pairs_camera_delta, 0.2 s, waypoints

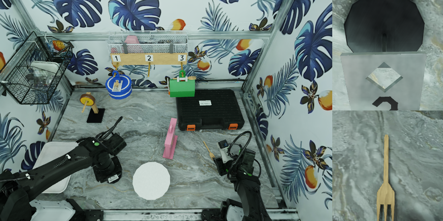R 251 227 890, -26 -12 96, 93 -29 22, 41. L -233 283 809, 1 64 77, 87 -38 31, 42. Camera 898, 0 -63 -78

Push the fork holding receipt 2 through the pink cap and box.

R: position x=+2 y=-15 z=+10 rotation rx=+3.6 ry=+1.2 rz=+0.2 grip=-1 | L: position x=+0 y=+0 z=+0 grip=-11
